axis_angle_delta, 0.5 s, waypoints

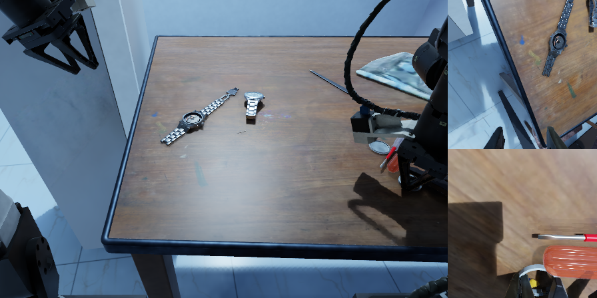R 209 -264 14, -5 0 -100, 74 -67 -4, 3. L 339 256 151, 13 -41 -90, -28 -89 37, 39. Camera -107 37 377, 74 -1 -67, -1 -100 1

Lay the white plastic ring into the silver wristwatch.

right position: 1.0 -0.2 0.0; rotation: -0.10 -0.99 0.05 2.3; gripper: 0.0
left position: 0.0 0.0 0.0; rotation: 0.34 0.31 0.89 0.1; gripper: 4.0
